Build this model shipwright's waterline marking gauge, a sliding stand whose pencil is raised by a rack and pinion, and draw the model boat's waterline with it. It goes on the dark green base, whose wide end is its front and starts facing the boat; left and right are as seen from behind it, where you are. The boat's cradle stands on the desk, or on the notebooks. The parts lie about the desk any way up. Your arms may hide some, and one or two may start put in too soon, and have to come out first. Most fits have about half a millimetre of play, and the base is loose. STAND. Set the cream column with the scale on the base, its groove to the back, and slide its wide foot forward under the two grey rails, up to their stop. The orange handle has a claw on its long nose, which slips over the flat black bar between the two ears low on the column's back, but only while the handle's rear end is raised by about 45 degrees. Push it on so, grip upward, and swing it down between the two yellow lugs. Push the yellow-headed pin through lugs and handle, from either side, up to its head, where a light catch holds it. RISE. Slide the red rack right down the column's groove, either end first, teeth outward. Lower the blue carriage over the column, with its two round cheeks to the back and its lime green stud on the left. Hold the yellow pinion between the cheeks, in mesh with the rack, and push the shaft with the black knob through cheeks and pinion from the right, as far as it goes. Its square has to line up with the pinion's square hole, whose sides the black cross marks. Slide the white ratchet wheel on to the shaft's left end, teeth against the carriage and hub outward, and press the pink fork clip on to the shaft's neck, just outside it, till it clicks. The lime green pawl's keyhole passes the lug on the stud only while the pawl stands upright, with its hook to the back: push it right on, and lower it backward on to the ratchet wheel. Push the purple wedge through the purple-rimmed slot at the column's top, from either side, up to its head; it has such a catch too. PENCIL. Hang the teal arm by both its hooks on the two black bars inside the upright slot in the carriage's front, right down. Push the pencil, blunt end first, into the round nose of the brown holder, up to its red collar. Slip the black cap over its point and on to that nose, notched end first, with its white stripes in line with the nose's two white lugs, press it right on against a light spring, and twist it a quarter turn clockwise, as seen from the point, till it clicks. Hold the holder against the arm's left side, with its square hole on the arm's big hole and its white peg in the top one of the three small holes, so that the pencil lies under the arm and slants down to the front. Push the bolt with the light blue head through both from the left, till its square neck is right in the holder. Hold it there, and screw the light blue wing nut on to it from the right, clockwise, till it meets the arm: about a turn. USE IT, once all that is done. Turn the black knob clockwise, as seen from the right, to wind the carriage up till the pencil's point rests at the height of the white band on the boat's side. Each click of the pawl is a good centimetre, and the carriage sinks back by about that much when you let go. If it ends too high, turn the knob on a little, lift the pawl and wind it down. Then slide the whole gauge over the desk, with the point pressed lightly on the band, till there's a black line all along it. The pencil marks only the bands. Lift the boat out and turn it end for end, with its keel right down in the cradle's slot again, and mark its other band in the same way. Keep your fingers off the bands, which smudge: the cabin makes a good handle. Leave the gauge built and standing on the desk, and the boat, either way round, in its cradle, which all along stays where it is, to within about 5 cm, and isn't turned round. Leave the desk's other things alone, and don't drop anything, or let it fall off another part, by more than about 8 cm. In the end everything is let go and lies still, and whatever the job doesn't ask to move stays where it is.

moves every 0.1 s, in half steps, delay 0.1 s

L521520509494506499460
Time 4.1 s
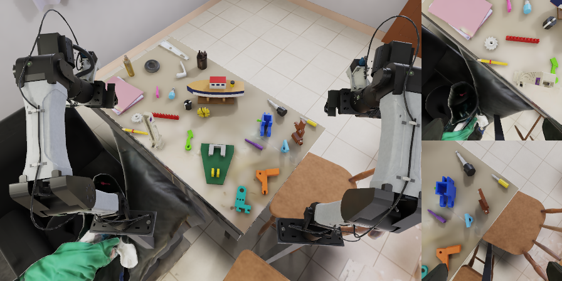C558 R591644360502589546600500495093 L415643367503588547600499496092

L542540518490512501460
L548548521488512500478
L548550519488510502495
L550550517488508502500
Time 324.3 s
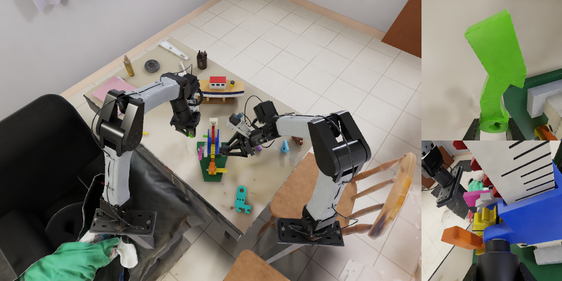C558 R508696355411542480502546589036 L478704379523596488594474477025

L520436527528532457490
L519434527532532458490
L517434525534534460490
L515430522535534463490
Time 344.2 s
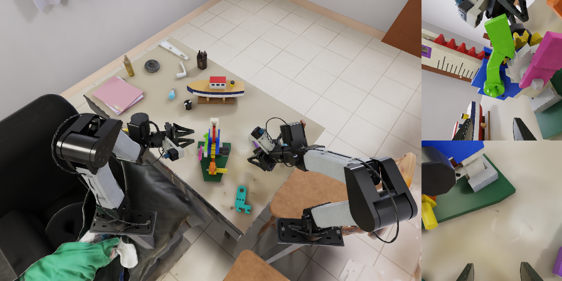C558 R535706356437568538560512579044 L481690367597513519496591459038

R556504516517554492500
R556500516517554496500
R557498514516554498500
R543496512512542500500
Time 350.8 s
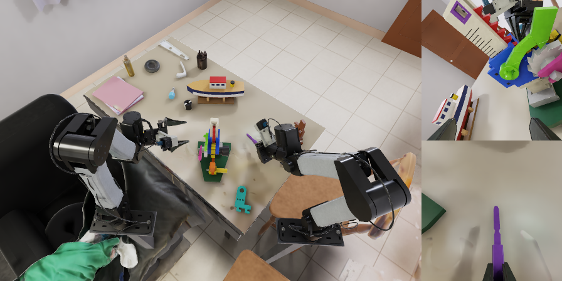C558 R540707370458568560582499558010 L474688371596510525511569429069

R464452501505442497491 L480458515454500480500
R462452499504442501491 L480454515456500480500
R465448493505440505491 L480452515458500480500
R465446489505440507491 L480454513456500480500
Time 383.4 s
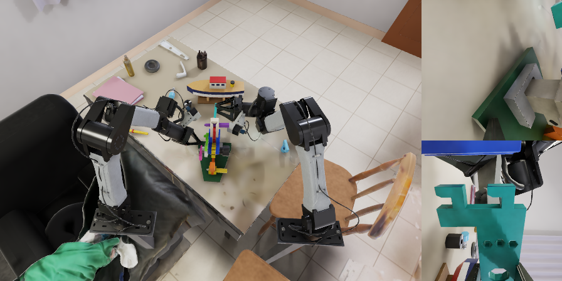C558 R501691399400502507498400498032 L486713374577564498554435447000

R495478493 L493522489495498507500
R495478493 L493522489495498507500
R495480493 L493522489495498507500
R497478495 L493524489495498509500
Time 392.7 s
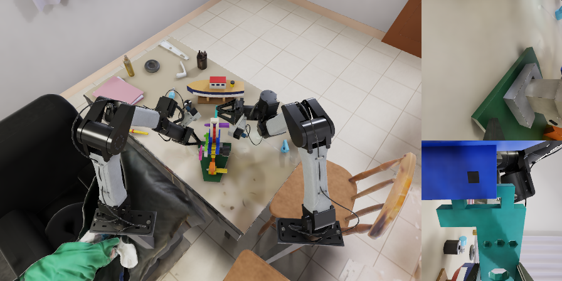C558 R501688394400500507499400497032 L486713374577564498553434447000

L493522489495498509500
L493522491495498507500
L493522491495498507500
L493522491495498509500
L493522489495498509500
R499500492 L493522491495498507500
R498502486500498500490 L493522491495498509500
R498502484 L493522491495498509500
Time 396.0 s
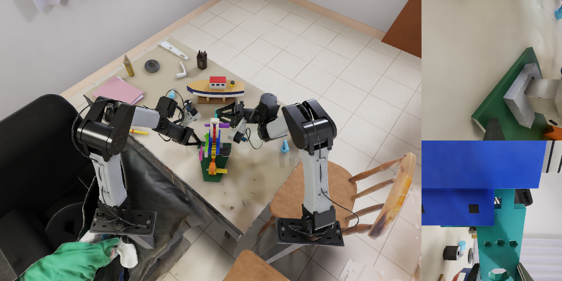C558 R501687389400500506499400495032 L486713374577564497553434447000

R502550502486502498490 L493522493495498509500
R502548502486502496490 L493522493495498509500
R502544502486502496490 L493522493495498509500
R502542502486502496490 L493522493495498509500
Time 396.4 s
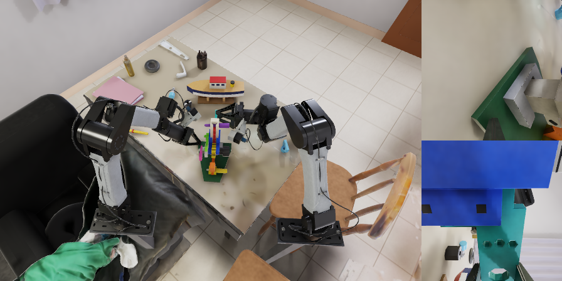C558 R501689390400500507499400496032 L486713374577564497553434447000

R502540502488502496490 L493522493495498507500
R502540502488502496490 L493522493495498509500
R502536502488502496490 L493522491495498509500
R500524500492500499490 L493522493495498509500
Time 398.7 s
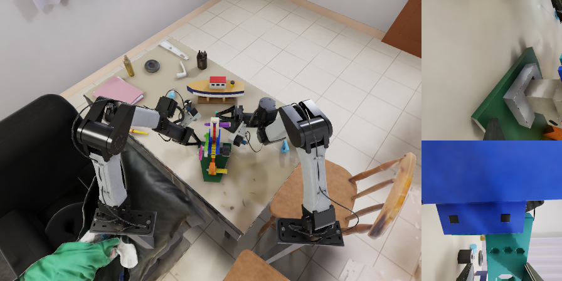C558 R501693388400502505498400502045 L486713374577564497553434447000

R502488512504506501500 L493522493495498509500
R502488512504506501500 L493522493495498509500
R502488512504504501500 L493522493495498509500
R503488510504504501500 L493522493495498509500
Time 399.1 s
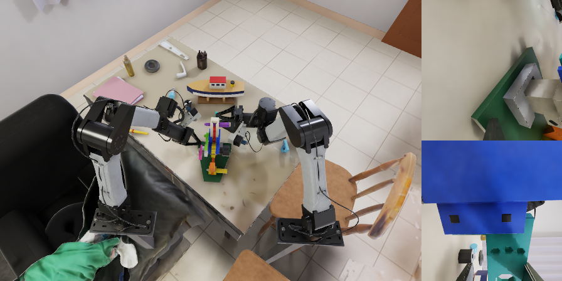C558 R501693388400502506498400503045 L486713374577564497553434447000

R529484510506504501500 L493522493495498509500
R555478510506504503500 L493522493495498509500
R562462507502504502512 L493522493495498509500
R562446507500504502512 L493522493495498509500
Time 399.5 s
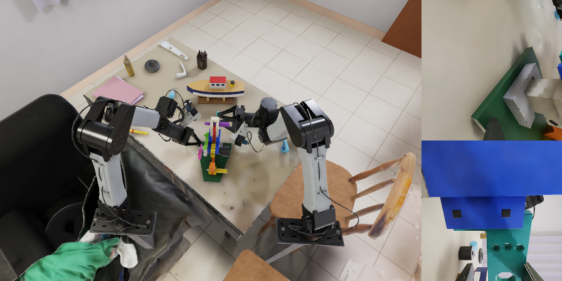C558 R506693389400502508498400503051 L486713374577564497553434447000

R537434509492504501506 L493522493495498509500
R519430511486506502500 L493522493495498509500
R507448519475510503500 L493522493495498509500
R504466529467516502500 L493522493495498509500
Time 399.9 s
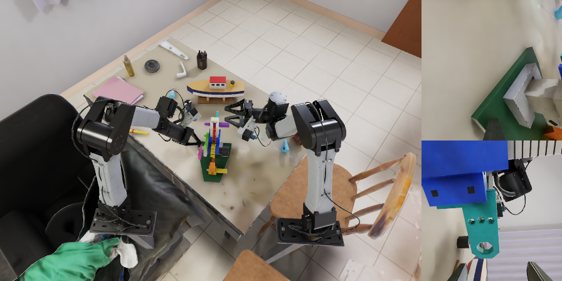C558 R509687390401504510497401512056 L486713374577564497553434447000

R503478539459520502500 L493522493495498509500
R502474545461522503500 L493522493495498509500
R501468549463524503500 L493522493495498509500
R501466551463526503500 L493522493495498509500
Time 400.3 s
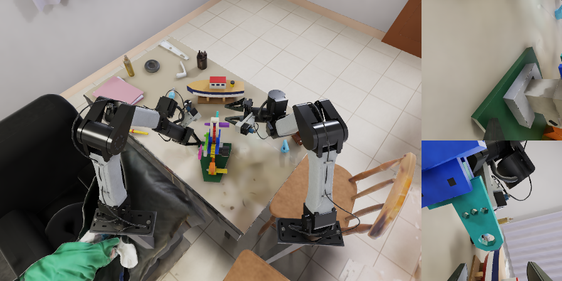C558 R510690395402510518498407538056 L486713374577564497553434447000

R503466549465526505500 L493522493495498509500
R501466549465526505500 L493522493495498507500
R502470545463526505500 L493522493495498509500
R500468544463526507500 L493522493495498509500
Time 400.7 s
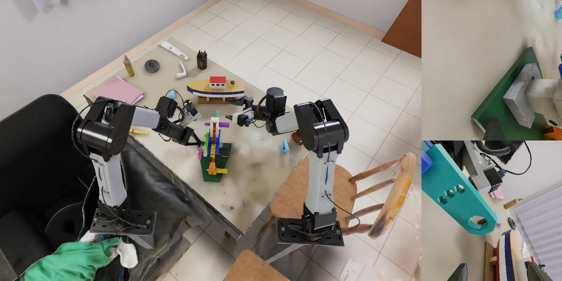C558 R511692400405516527503419559056 L486713374577564497553434447000

R500466542465526507500 L493522493495498509500
R500466540465526507500 L493522493495498509500
R502466541465528507500 L493522493495498509500
R502464541465528507500 L493522493495498509500
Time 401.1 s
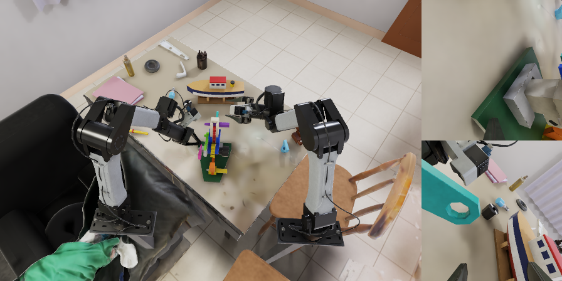C558 R511695405409524534512436576056 L486713374577564497553434447000

R502464541467530508500 L493522493495498509500
R505464539469530508500 L493522493495498509500
R505466537469532508500 L493522493495498509500
R507466537469532508500 L493522493495498509500
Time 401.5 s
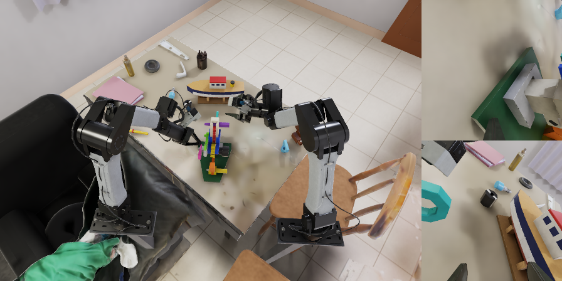C558 R513698408415534541523455586056 L486713374577564497553434447000

R507464537469532508500 L493522493495498509500
R509462536471534508500 L493522493495498509500
R509462534473534508500 L493522493495498509500
R509462534473534508500 L493522493495498509500
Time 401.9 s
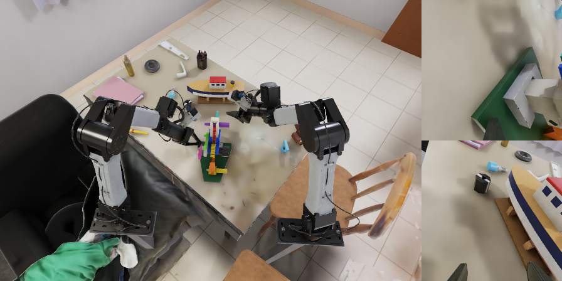C558 R515701410422544545537475589056 L486713374577564497553434447000

R509462534473536508500 L493522493495498509500
R512462532475538509500 L493522493495498509500
R512460530475538509500 L493522493495498509500
R514460528477538507500 L493522493495498509500
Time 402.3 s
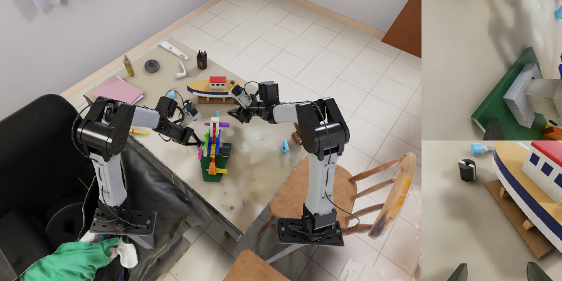C558 R518705412431555547553494585056 L486713374577564497553434447000

R516458530477540507500 L493522493495498509500
R516458528479542507500 L493522493495498509500
R519458527481542507500 L493522493495498509500
R519458525481544505500 L493522493495498509500
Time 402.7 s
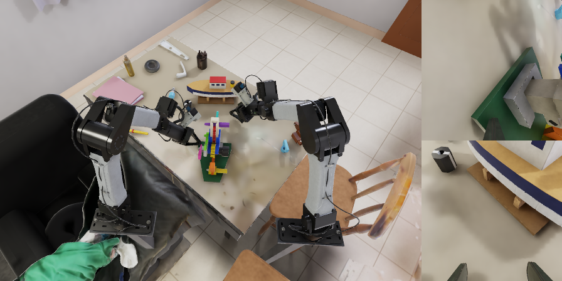C558 R521707412441565548568508573056 L486713374577564497553434447000

R519458525481544505500 L493522493495498509500
R521454525483546506500 L493522493495498509500
R521452523485546504500 L493522493495498509500
R523452521485546504500 L493522493495498509500
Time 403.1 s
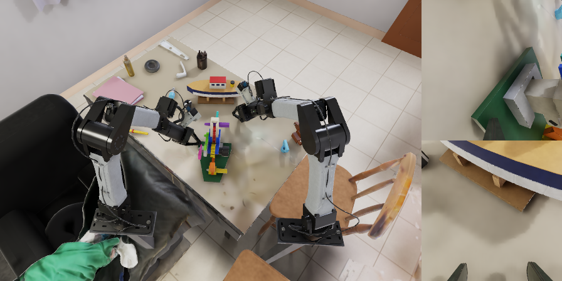C558 R526710411453575546582518554056 L486713374577564497553434447000

R524452519488548502500 L493522493495498509500
R526452520490548503500 L493522493495498509500
R528452518492550501500 L493522493495498509500
R528450516492550501500 L493522493495498509500
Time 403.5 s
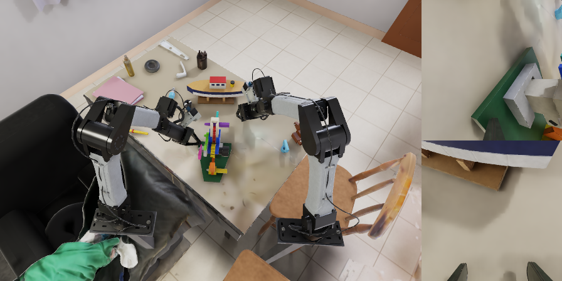C558 R531711409466583543592521532056 L486713374577564497553434447000

R530448514494552499500 L493522493495498509500
R530446514496552497500 L493522493495498509500
R533444513499554496500 L493522493495498509500
R535444513499554496500 L493522493495498509500
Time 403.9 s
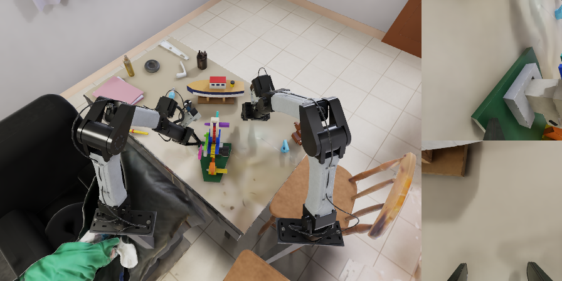C558 R537711405480590538598519507056 L486713374577564497553434447000

R537442511501554494500 L493522493495498509500
R537442509503554492500 L493522493495498509500
R539438507507556491500 L493522493495498509500
R540436505509556491500 L493522493495498509500
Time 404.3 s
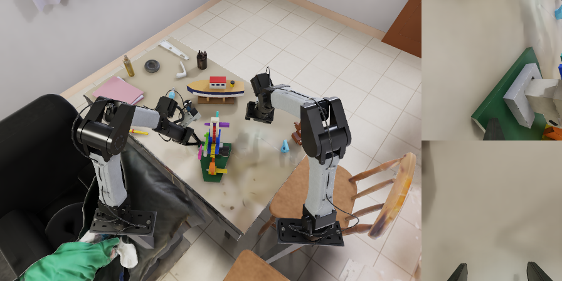C558 R543710401496595532598510481056 L486713374577564497553434447000

R542434504510556489500 L493522493495498509500
R544432504512556488500 L493522493495498509500
R544430504514554484500 L493522493495498509500
R544428502517554482500 L493522493495498509500
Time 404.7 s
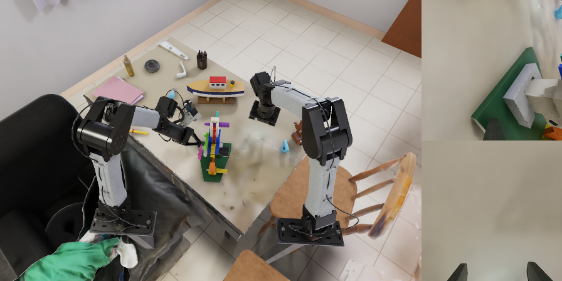C558 R551707396513596525590499457056 L486713374577564497553434447000

R544424500521554481500 L493522493495498509500
R547422498523554481500 L493522493495498509500
R549418497525554479500 L493522493495498509500
R549416499528554476500 L493522493495498509500
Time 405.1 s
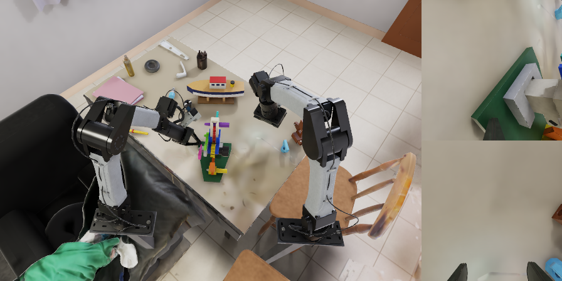C558 R558701391531593518577487437056 L486713374577564497553434447000

R549412499532552474500 L493522493495498509500
R549410497534550472500 L493522493495498509500
R551408495536548471500 L493522493495498509500
R551404495540546471500 L493522493495498509500
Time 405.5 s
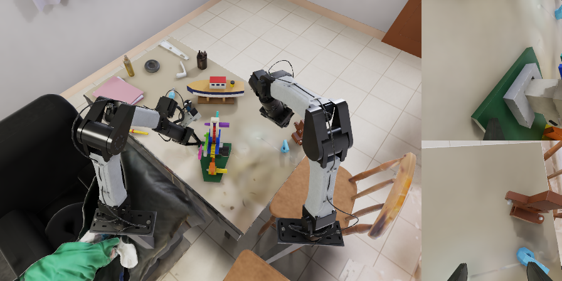C558 R566693386549586513558479421056 L486713374577564497553434447000

R547408498543542470500 L493522493495498509500
R545412498545538470500 L493522493495498509500
R539448507542530475500 L493522493495498509500
R533476513537522483500 L493522493495498509500
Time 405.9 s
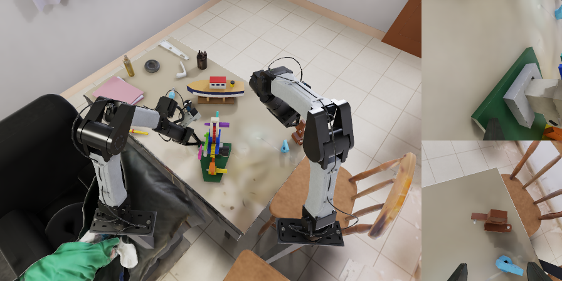C558 R573684382563577512540481410056 L486713374577564497553434447000

R529492510528516488500 L493522493495498509500
R527500508519510491500 L493522493495498509500
R525500510515506494500 L493522493495498509500
R525500508513504496500 L493522493495498509500
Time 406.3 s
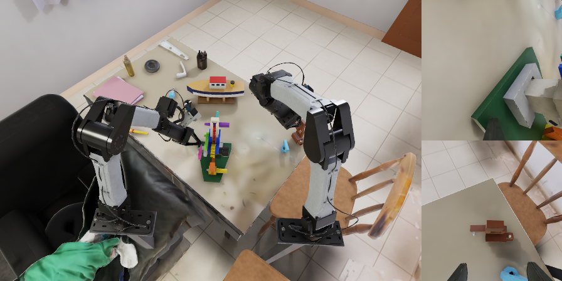C558 R574687383567573514535486408056 L486713374577564497553434447000

R527496508511504495500 L493522493495498509500
R527494506511504495500 L493522493495498507500
R525492508511502495500 L493522493495498509500
R525492508509502495500 L493522493495498509500
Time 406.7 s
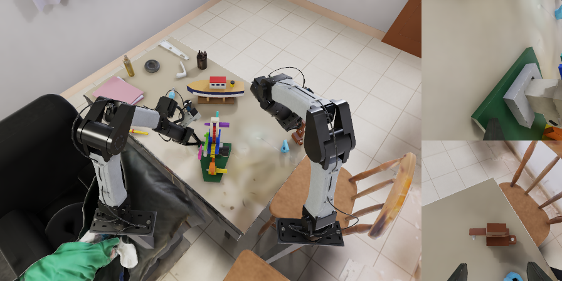C558 R576690383567573514534487407056 L486713374577564497553434447000

R525488508509502495500 L493522493495498509500
R521484507509502495500 L493522493495498509500
R519482507509502495500 L493522493495498509500
R515480506509502495500 L493522493495498509500
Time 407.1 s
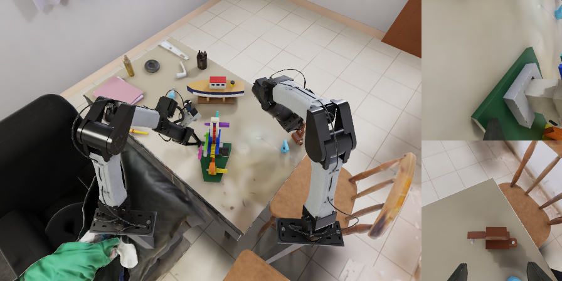C558 R577691383567573514534487407056 L486713374577564497553434447000

R515480506509502495500 L493522493495498509500
R515482506509502495500 L493522493495498509500
R515482506508502497500 L493522493495498509500
R513484506508502497500 L493522493495498509500
R510488503506502499500 L493522493495498509500
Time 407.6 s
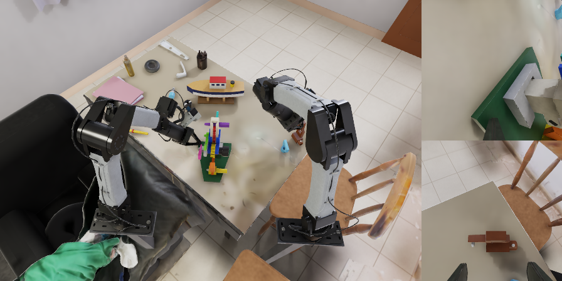C558 R579690384568572516533489406057 L486713374577564497553434447000

R504494503 L493522493495498509500
L493522493495498509500
L493522493495498509500
L493522493495498509500
